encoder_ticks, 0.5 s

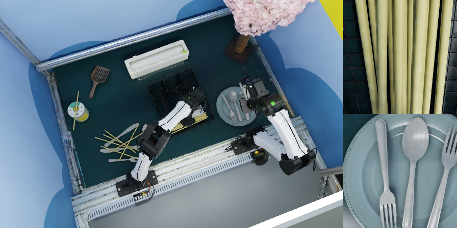R joints 7 47 58 -78 3 7, 164 -293 189, 39 0 -92, 0 -100 0, 22. L joints -56 120 93 -64 -1 29, 215 -20 39, -1 3 -100, -100 -6 1, 15. Camera -124 168 1364, 28 -10 -95, -33 -94 0
2130,2585,2703,1160,2082,2123,22,1408,3416,3105,1319,2041,2383,15

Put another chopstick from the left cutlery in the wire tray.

2130,2585,2703,1160,2082,2123,23,1529,3110,2920,1246,2062,2458,15
